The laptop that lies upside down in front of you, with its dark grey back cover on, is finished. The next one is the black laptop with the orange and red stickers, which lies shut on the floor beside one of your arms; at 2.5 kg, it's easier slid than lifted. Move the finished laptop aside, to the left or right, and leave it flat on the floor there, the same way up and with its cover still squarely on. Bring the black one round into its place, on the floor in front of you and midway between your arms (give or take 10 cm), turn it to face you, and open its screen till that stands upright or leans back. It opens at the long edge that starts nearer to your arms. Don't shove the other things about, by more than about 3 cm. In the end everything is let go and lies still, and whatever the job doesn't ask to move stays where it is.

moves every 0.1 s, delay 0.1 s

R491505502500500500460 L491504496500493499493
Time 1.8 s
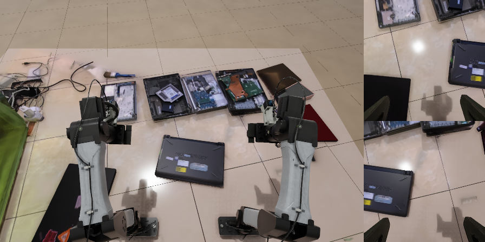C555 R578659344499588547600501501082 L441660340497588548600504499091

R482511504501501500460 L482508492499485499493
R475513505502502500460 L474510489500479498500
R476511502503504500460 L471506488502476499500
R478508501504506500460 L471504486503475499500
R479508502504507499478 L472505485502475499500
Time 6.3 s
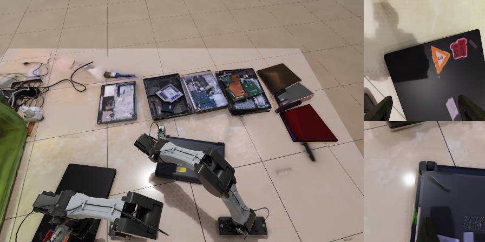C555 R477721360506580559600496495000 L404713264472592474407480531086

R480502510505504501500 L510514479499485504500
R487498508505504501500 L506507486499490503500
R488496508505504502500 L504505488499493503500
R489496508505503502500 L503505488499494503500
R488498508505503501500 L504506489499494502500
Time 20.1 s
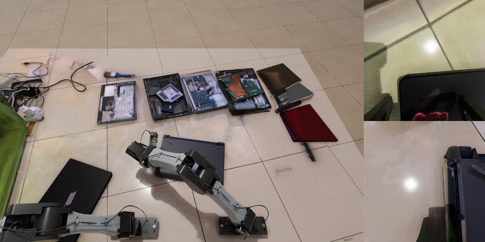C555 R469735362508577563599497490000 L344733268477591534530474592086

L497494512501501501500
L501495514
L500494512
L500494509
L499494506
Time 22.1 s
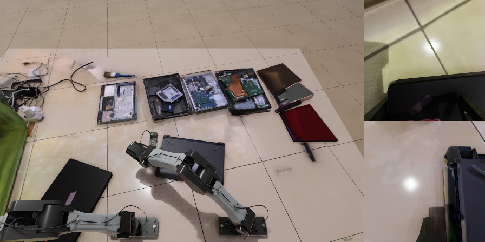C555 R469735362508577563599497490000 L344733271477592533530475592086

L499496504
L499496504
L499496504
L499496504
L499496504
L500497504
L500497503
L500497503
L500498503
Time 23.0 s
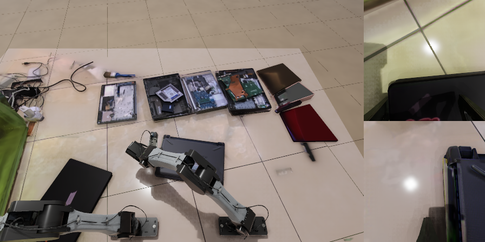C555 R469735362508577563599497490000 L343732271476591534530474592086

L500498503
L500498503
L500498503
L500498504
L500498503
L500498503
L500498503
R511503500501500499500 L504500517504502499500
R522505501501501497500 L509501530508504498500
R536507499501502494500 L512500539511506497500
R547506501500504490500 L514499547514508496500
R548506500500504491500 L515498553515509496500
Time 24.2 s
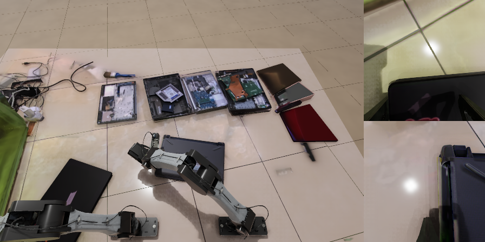C555 R472735361507575565600499490000 L343732271475591534530474592086

R550506499499503491500 L517498557516510495500
R555507498499503491500 L519500558515511494500
R558509497498503491500 L519501556513511494500
R559510495498503491500 L521503558512511493500
R560512493497502490500 L523503561511512493500
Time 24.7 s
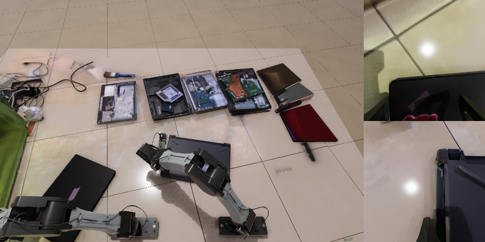C555 R484733360507574567599500489000 L344730281476589539537471588087

R560513492497502490500 L526504564511513493500
R559513491496502490500 L528505566511514492500
R558513490496502490500 L528505560511513492500
R558513489496502491500 L528506554511511491500
R557513489496501491500 L530507554510511491500
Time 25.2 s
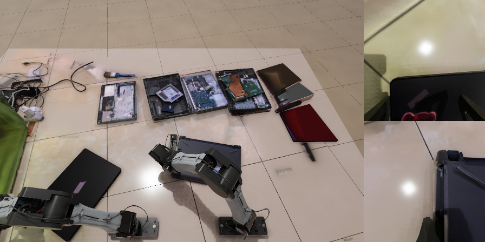C555 R496733359509573568599498489000 L345729291479588542545471584087

R557513488495501491500 L533508558509513490500
R557513487495501491500 L537509564509514490500
R556513487495501492500 L540508567510515489500
R556514486495501492500 L539509560510513489500
R556514485495501492500 L538510552510511488500
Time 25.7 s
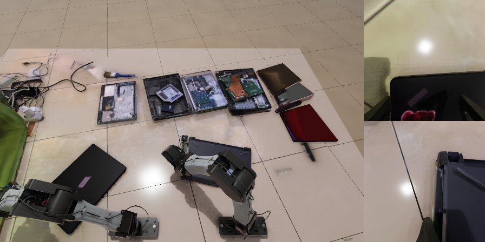C555 R510732358508573568599499490000 L349728304482588543555473579087

R556515484495502491500 L539511551509512488500
R556515484494502491500 L542511555509513488500
R556516483494502491500 L546511560509514487500
R557517482494501491500 L550511562509515487500
R556519481493501491500 L537513540505510489500
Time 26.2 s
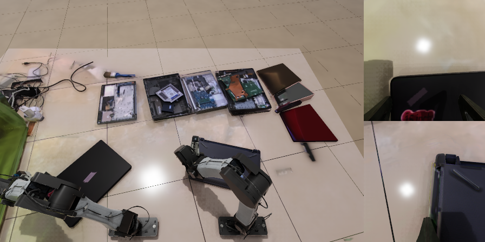C555 R521730357508572569599500489000 L352728312485589544561474575087

R554520480492501490500 L521515517500504492500
R547521481492501490500 L514517505498500493500
R548522480492502491500 L514517498497499494500
R551522479492502491500 L514517492496497495500
R556522477492502491500 L514517492495497494500
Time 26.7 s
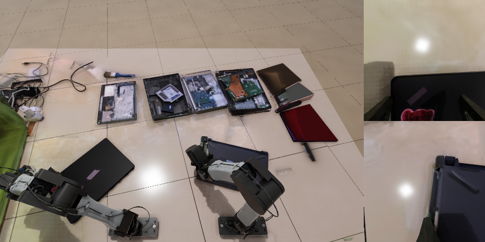C555 R531729356507572570600500490000 L353728315484588545563474573087

R558522476492502490500 L514517493495498493500
R557523475491502490500 L513517493495498493500
R555523474491502490500 L513517493495498493500
R554523474490502491500 L513517493495498493500
R553524473490502491500 L513517493495498492500
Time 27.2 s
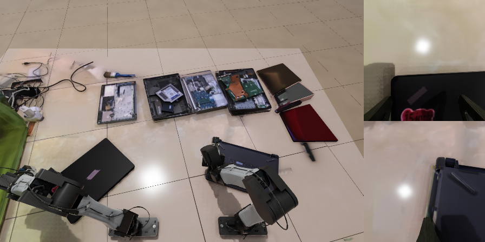C555 R546728355508571570599499489000 L353728315484588545563474573087

R552524472490501492500 L513517493495498492500
R549525472490501492500 L513517493495498493500
R542525472489498494500 L513517493495498493500
R537525472489497496500 L513517493495498493500
R535525471489496497500 L513517493495498492500
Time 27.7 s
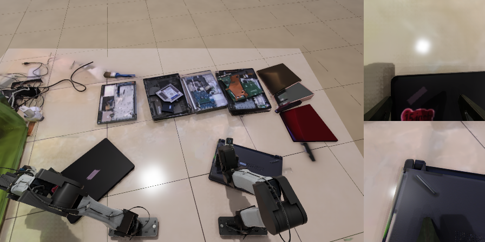C555 R564728354515570569599494484000 L353728315484588545563474573087

R532525472489496498500 L513517493495498492500
R531525472489495498500 L513517493495498493500
R529524473489495499500 L513517493495498493500
R528524473489495499500 L513517493495498492500
R527524474490495500500 L513517493495498492500
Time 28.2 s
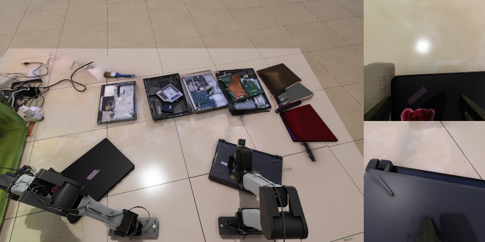C555 R578728352516571568599493485000 L353728315484588545563474573087

R501524476491490504500 L513517493495498493500
R477524479491487507500 L513517493495498493500
R465524480492486509500 L513517493495498493500
R465516481492488510500 L513517493495498492500
R468512480492490509500 L513517493495498492500
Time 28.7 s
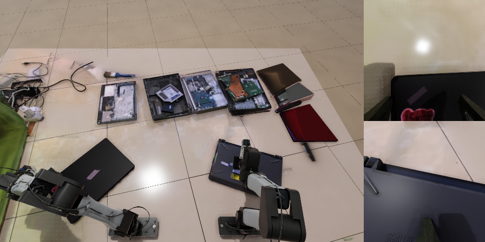C555 R578728352511572568599493491000 L353728315484588545563474573087

R473506483493493508500 L513517493495498493500
R478503488495495507500 L513517493495498493500
R482501491496496506500 L513517493495498492500
R485499494498497505500 L513517493495498492500
R487496496499498505500 L513517493495498493500
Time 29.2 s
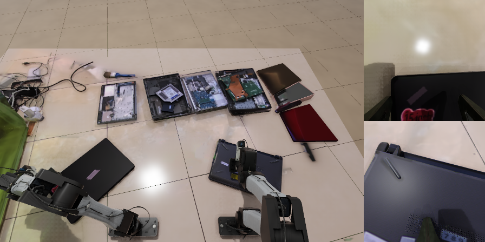C555 R572728347506577563600495496000 L353728315484588545563474573087

R488493498500498505500 L513517493495498493500
R489491500501499504500 L513517493495498493500
R491491502502499504500 L513517493495498492500
R493491504503499503500 L513517493495498492500
R494493503503499503500 L513517493495498493500
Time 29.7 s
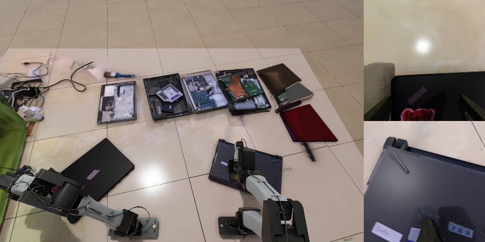C555 R570728346504579562600497497000 L353728315484588545563474573087

R494494503503499503500 L513517493495498493500
R494494502503499503500 L513517493495498493500
R494494502503499503500 L513517493495498492500
R496496502502499503500 L513517493495498492500
R497498501 L513517493495498493500
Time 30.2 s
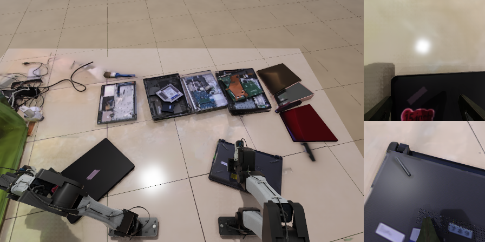C555 R569726347503577563600498497000 L353728315484588545563474573087

R497500500 L513517493495498493500
L513517493495498492500
L513517493495498492500
L513517493495498493500
L513517493495498493500
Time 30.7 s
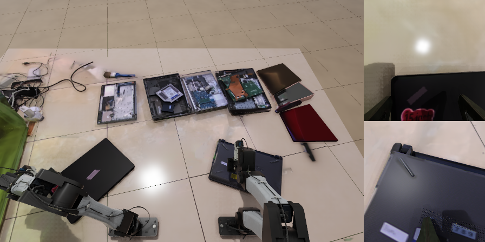C555 R568726347501577563600500498000 L353728315484588545563474573087

L513517493495498492500
R500500500 L500500500500500500500
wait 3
R493494502 L499501497499500498500
R485487504 L496500494498501497500
R478487505498504497500 L493500491497502497500
R478489507498508494500 L487503488495501498500
R480495506497512491500 L477510478490500502500
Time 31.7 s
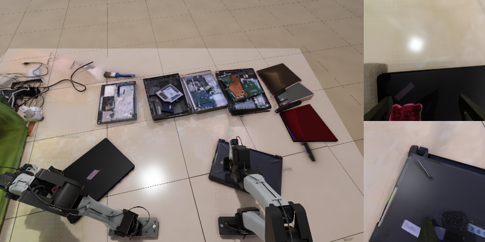C555 R557722348500579562600499502000 L356722318492585552565465568086

R484501504495515489500 L475517472486499501500
R485502504495516488500 L477527469485498500500
R485500506497516488500 L479535469484498499500
R485498507498516489500 L484542469484497498500
R484498506499516489500 L485544471485496498500
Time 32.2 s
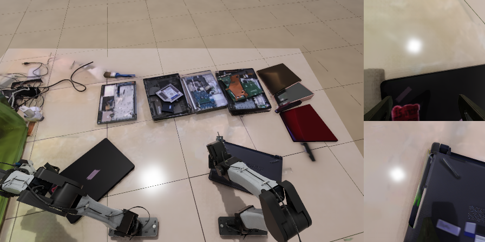C555 R547723348515583553599487494000 L355720319494585552568466565086

R483498507499516489500 L486543472485495499500
R481499507500515488500 L488545473485495499500
R482501508500514489500 L489544473485495499500
R482504507501513489500 L492544470484494497500
R493511505502511492500 L493544469484494496500
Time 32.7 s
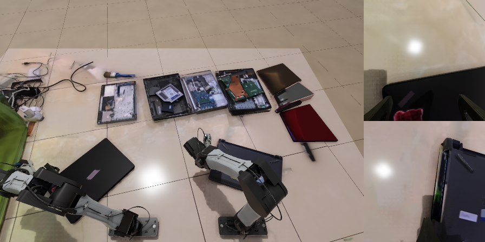C555 R536724348532584544595473483000 L353721319492585553569467565086

R502516504503508494500 L492543469484494496500
R510517501503505494500 L492543469484494496500
R511513500502503494500 L492543469484494496500
R515515496500502493500 L493539473485495497500
R515517494499502493500 L492528475487495499500
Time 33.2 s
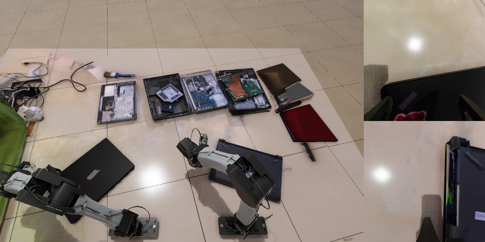C555 R534727350533582546594475476000 L353727318494587550567467566086

R516519494498501492500 L494521478488496500500
R516519494498501492500 L495520480489496500500
R516518494498501492500 L495520480489496500500
R516517493498501492500 L496520480489497500500
R516516494498501492500 L498519481489497499500
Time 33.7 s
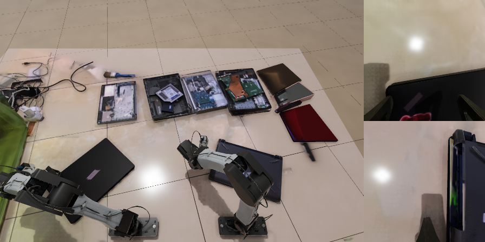C555 R534731350533582546594475476000 L352727317493587549567468567085

R516513494498501492500 L498519482489497499500
R515510495498501492500 L498519482489497499500
R515509495498501492500 L498519482489497499500
R515509496498501492500 L498519482489497499500
R515509496498501492500 L498519482489497499500
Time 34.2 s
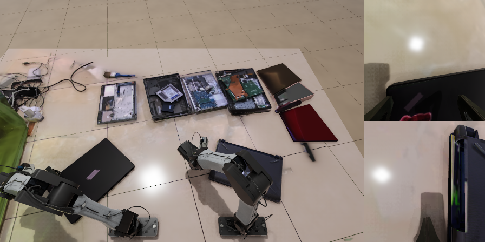C555 R535733349535582545593473476000 L352727317493587549567468567085

R513507496499501494500 L498519482489497499500
R509503498499500496500 L498519482489497499500
R504501500 L498519482489497499500
L498519482489497499500
L498519482489497499500
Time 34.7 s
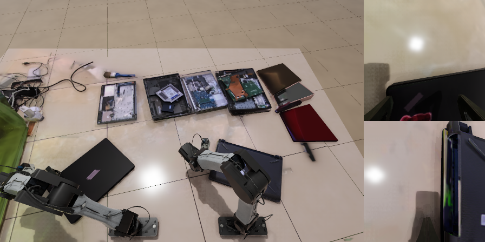C555 R538734349539581544592469476000 L352727317493587549567468567085

L498519482489497499500
L498519482489497499500
L498519482489497499500
R500500500 L500500500500500500500
hold
hold
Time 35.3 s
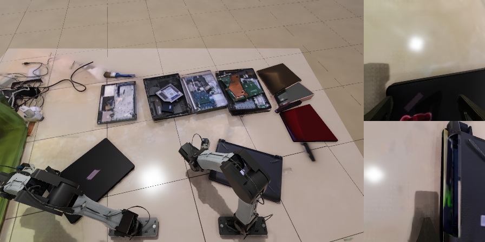C555 R538734349539581544592468476000 L352727317493587550567467567085

hold
hold
hold
R507502497 L500495499
R514504495 L500488500
R519503492499500499500 L500483500
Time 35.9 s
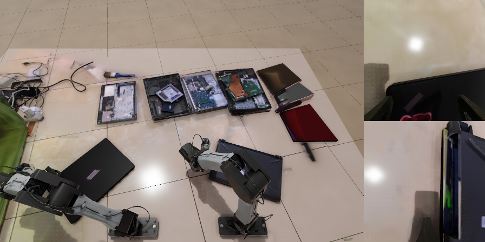C555 R540735348539580545592468476000 L352727317493586550567467567085

R521502490498501497500 L498477500
R520503488497501496500 L496477499495499503500
R523505487496502494500 L493477498490498504500
R528505484495502493500 L486478494492498506500
R533506481494502492500 L480479491497499507500
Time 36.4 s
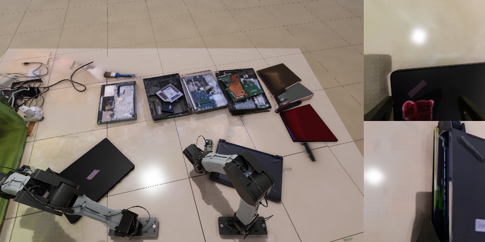C555 R544735347540579546592468475000 L353726312495592538563473573085

R536506479495501492500 L482484493500501506500
R536505478495500493500 L484487492502502505500
R538505477494499494500 L487490496503502505500
R539505476494499494500 L489491501503503506500
R539504476494499494500 L493493507503503506500
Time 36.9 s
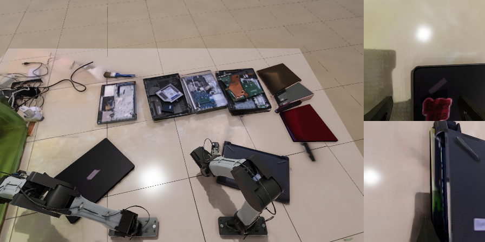C555 R553735344542578546591467475000 L350729307495593536562475574085

R537504477495498495500 L497497510503503505500
R537504477495498495500 L503500511503503503500
R536503477495498495500 L507502513503503502500
R536503478494498494500 L507499515503503502500
R535503479495498495500 L507495515503502502500
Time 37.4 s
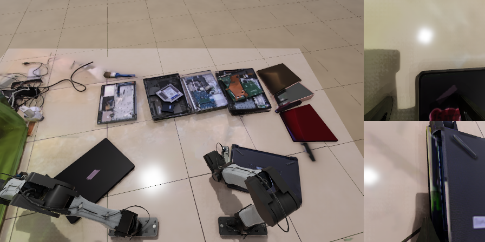C555 R565735338541579546591466476000 L349733308492593537563476574085

R535503479495498495500 L507494514502502502500
R534503479495497495500 L508494513502502501500
R534503479495497494500 L508494513501503501500
R533502480495497495500 L508494513501503501500
R524502484495498495500 L508494513501503501500
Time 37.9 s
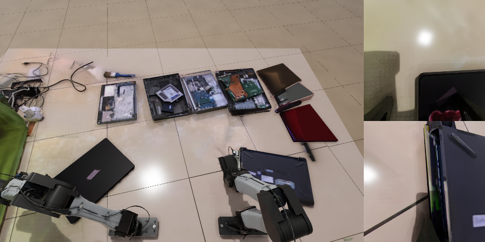C555 R576735334541579546591466478000 L349733308491592538563476574085

R515502488495498495500 L508494513501503501500
R499501497498496499500 L508494513501503500500
R491500503500495504500 L508494513501503500500
R481497506501495506500 L508494513501503500500
R474494509501495507500 L507494512501503501500
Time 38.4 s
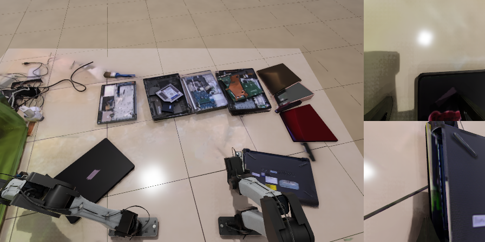C555 R577735332541579545591463483000 L350733309491592538563476574085

R473493509502496508500 L505494509
R477487511504498510500 L502495504
R482483511505499511500 L501495502
R483479512506500511500 L501495501
R484478513507500511500 L500495501
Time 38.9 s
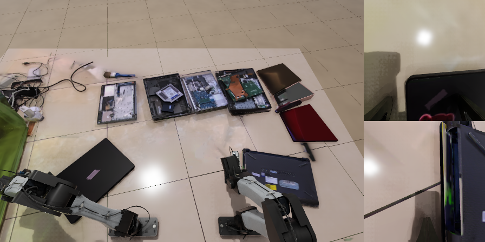C555 R573733332535582545594468485000 L351733311492592538564476573085

R485480512506500510500 L499495501
R486481511506499510500 L498495501
R486482511506499509500 L498495501
R487481511505499509500 L498495501
R489483510505500508500 L498495500
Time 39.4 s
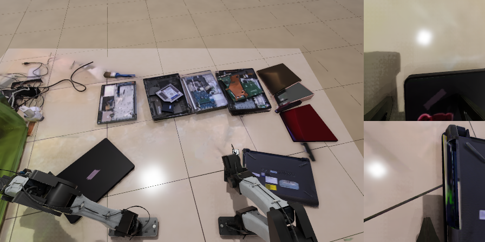C555 R571730333530583546595474485000 L351733311492592538564476573085

R490485510505500507500 L498495501
R492487509505500506500 L498495501
R492488509504500506500 L498495501
R493488509504500505500 L498495501
R493489509504500505500 L498495500
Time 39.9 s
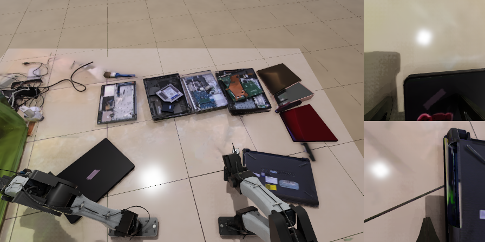C555 R570728334527584547596477485000 L352733311492592538564475572085

R494491507504500504500 L498496500
R496495504502501503500 L498497500
R498498502 L498498500
hold
hold
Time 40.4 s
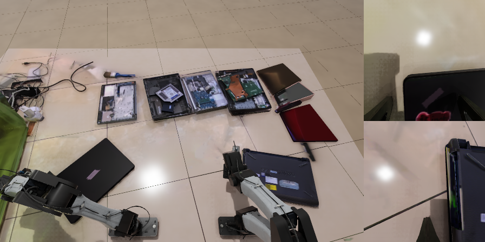C555 R568726336524583550597482484000 L351732311491592539565475572085

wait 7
L501499504
L504498507501500500500
L505498508
L506499509502500499500
L508500509
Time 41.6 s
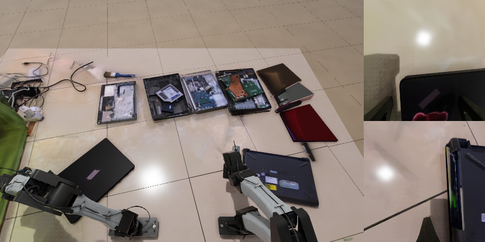C555 R568726335524583550597482484000 L352731313491591540566475571085

L509502508
L511503509502499498500
L511504507
L509505504501499497500
L508506502
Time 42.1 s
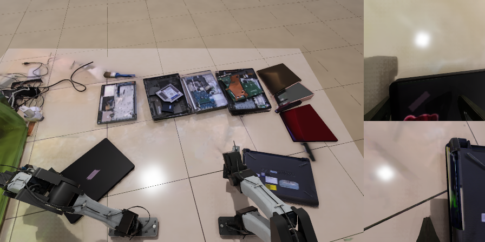C555 R568726335524583550597482484000 L353730315491591541566475571085

L508505502
L508505502
L507505502
L507505502
L507505502
L507505502
L507505502
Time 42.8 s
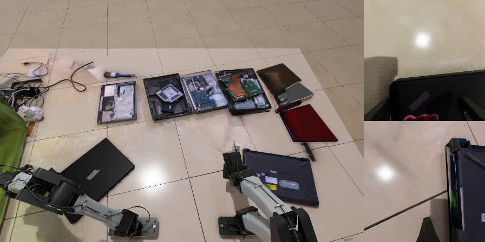C555 R568726335524583550597482484000 L353731315490590541566475571085

L506505502
L505505502
L505505502
L505504502
L505504502
L505504502
L505504502
L504503502
L504503502
L504503502
L504503502
L504503502
L504503502
L504503502
L504503502
L504503502
L504503502
L512503512503502496500
L519502523506504494500
L526503529508506491500
L532503534511507489500
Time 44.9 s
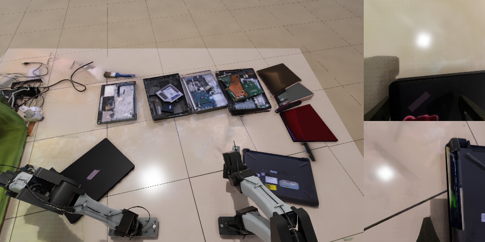C555 R568726335524583550597481484000 L353731315489591540565476572086

L537503538512509488500
L541504542513510486500
L544503547514511486500
L548502551514512486500
L554501558515514485500
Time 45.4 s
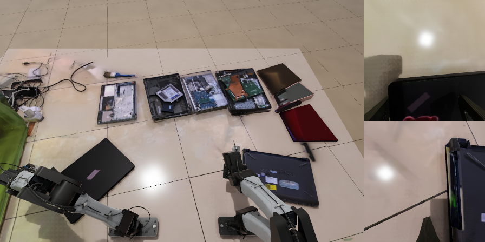C555 R568726335524583550597481484000 L353731316488592536566481573087

L554501558517514484500
L553500557519514483500
L552499556521513482500
L550498554521512482500
L550498554521512482500
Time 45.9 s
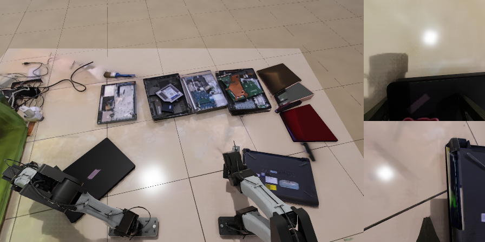C555 R568726335524583550597481484000 L354732317486594532567485572087

L550498554521512482500
L550498554521512482500
L550498554521512482500
L550498554521512482500
L550498554521512482500
L550498554521512482500
L550498554521512482500
L550498554521512482500
L500500500500500500500
hold
L504501502
L504501503
L504501503
L509499510506502495500
L514497516511502492500
L518494523516503490500
L522492530521504487500
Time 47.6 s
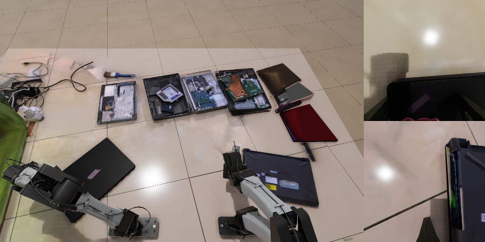C555 R568726335524583550597481484000 L354732316486593533567484572087

L529490537523506485500
L535487545524508484500
L539488550523510484500
L544489554523511483500
L547490557523512483500
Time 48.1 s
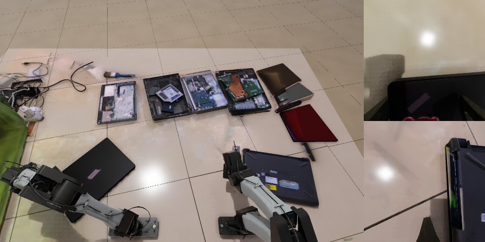C555 R568726335524583550597481484000 L354732316487593535567482572087

L547490556523512483500
L547490556523512483500
L547490556523512483500
L547490556523512483500
L547490556523512483500
L547490556523512483500
L547490556523512483500
L547490556523512483500
L547490556523512483500
L547490556523512483500
L547490556523512483500
L547490556523512483500
L547490556523512483500
L500500500500500500500
hold
L502500503
L503500503
L503500503
L503499503503501497500
L503498503508501491500
L502495503515502485500
L501491503523501480500
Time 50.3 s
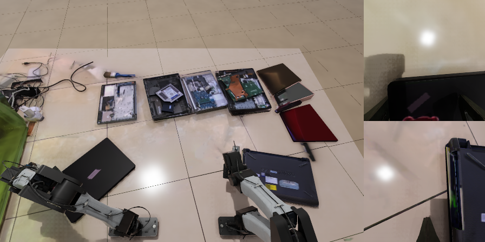C555 R568726335524583550597481484000 L354731316492592537566477572087

L499489503526500480500
L499490505523500485500
L499494506517500491500
L500496507511501495500
L500497507508501497500
